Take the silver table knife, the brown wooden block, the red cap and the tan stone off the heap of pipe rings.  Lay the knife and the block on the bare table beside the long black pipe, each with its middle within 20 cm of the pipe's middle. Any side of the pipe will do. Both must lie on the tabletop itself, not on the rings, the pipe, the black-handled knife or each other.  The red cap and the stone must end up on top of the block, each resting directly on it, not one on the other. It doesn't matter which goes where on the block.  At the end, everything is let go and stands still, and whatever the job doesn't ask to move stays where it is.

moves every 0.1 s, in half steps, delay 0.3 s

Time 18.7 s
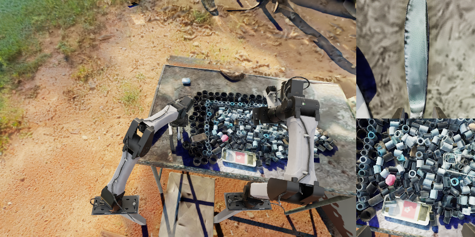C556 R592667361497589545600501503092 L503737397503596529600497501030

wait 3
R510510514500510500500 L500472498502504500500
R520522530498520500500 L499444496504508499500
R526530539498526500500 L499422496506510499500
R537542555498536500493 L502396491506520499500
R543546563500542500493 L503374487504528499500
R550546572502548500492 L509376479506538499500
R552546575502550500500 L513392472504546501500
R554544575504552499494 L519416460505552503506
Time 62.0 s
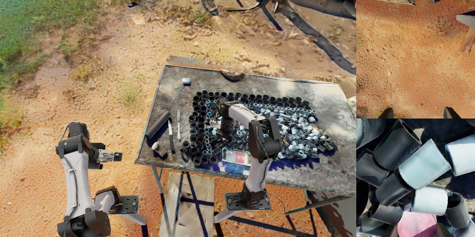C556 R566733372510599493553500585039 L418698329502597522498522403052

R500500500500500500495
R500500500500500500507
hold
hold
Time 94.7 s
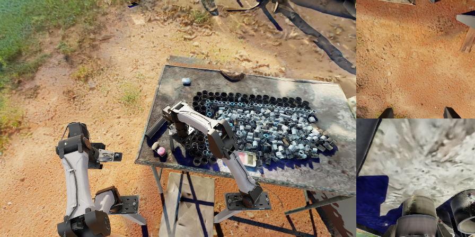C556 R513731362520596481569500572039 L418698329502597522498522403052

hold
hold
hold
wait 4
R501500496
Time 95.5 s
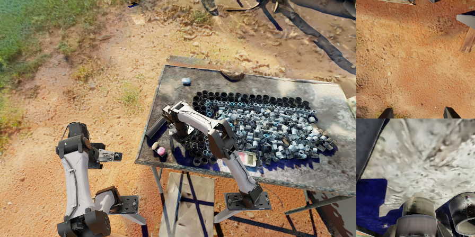C556 R513731362520596482569499572039 L418698329502597522498522403052

R503500495
R503500497
R506498492495500497500
R510496489495500495500
R512494484492500494500
R516494481492500494500
R514496484492500494500
R513496486493500496500
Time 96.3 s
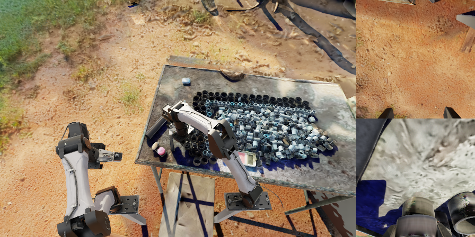C556 R513730362520596482569499572039 L418698329502597522498522403052

R511496487495500495500
R511498487495500495500
R509498487495500495500
R511498487495500495500
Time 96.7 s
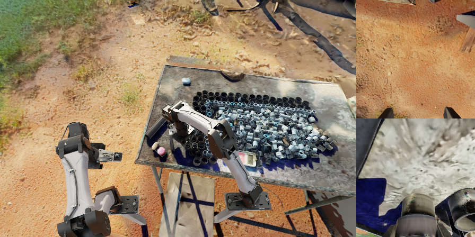C556 R513730362521596481569499572039 L418698329502597522498522403052

R510498489495500497500
R506498492
R504500493
R502502493
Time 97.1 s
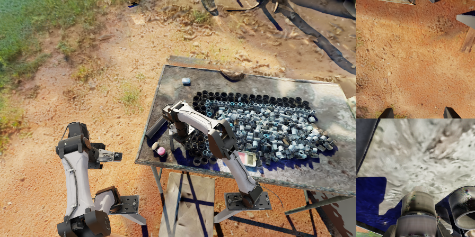C556 R514730361521596481569499572039 L418698329502597522498522403052

R503502495
R501502498
hold
hold
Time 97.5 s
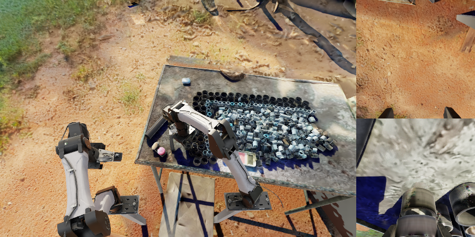C556 R515729361522595480569499572039 L418698329502597522498522403052

R500502498500500500514
R500502500500500500513
R500500500500500500508
hold
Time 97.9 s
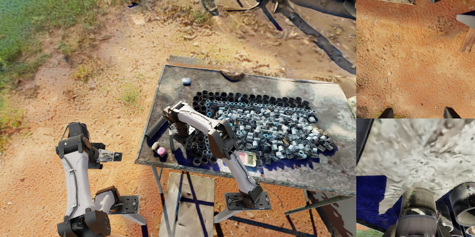C556 R515730360522595480569499572041 L418698329502597522498522403052

hold
hold
R495470505506500507500
R492440508514500513500
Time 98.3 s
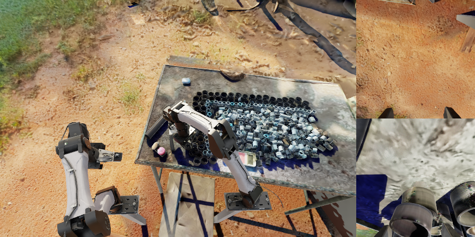C556 R515730360523595479569499572052 L418698329502597522498522403052

R490402509522500521500
R492378508527500526500
R497372505528500528500
R500380500525500526500
R498430500517500516500
R495472503508500508500
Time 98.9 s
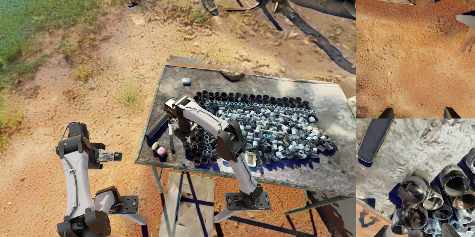C556 R514714361511599491569499572052 L418698329502597522498522403052

R492504508
R490512511
R490514511
R488512511
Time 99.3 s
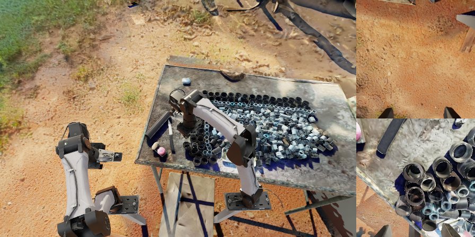C556 R515700360502600500569499572052 L418698329502597522498522403052

R490512511
R490512509
R490512509
R490512509
R490512509
R494508508
R495504505
R499498502
hold
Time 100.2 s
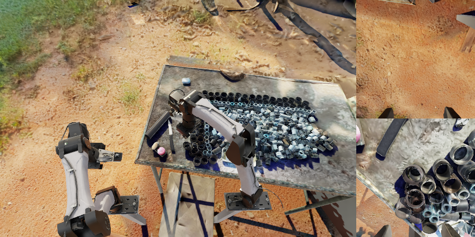C556 R514702361502600500569499572052 L418698329502597522498522403052

hold
hold
hold
hold
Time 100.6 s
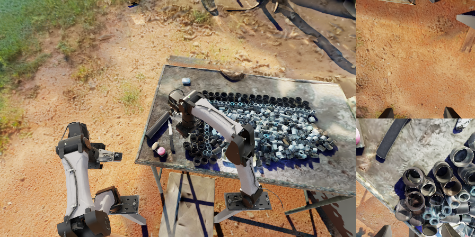C556 R514702362502600500569499572052 L418698329502597522498522403052

hold
hold
hold
hold
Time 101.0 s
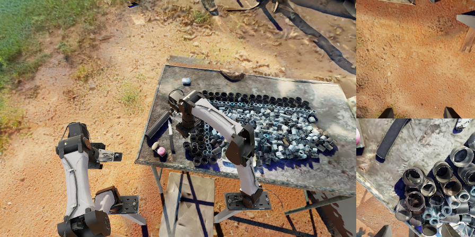C556 R514702362502600500569499572052 L418698329502597522498522403052

hold
hold
hold
hold
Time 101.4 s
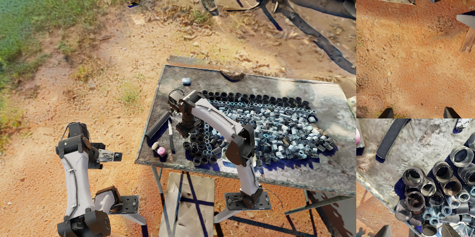C556 R514702362502600500569499572052 L418698329502597522498522403052

hold
hold
hold
hold
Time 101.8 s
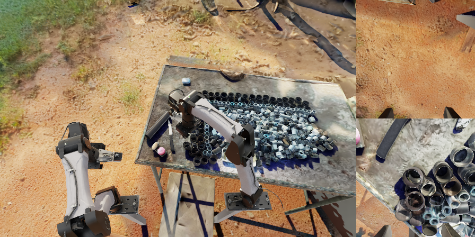C556 R514702362502600500569499572052 L418698329502597522498522403052

done
